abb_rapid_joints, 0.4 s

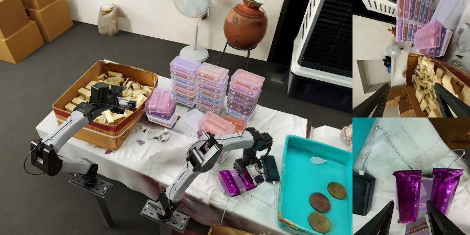R joints -39 123 106 -74 9 98, 301 -482 88, -12 -11 -99, -68 73 0, 64. L joints -7 56 58 -25 0 80, 335 160 319, 92 -11 -39, -40 -12 -91, 88. Camera -462 -466 1200, 63 28 -72, 41 -91 0
T_ROB_R: MoveAbsJ [-39.2,123.4,106.0,-73.8,9.4,98.0], vmax, fine, tool0;
T_ROB_R: g_MoveTo 64.0;
T_ROB_L: MoveAbsJ [-6.5,55.8,58.2,-25.0,0.0,80.1], vmax, fine, tool0;
T_ROB_L: g_MoveTo 87.9;

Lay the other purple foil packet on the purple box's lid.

T_ROB_R: MoveAbsJ [-39.3,122.3,106.3,-73.5,9.1,97.9], vmax, fine, tool0;
T_ROB_R: g_MoveTo 63.7;
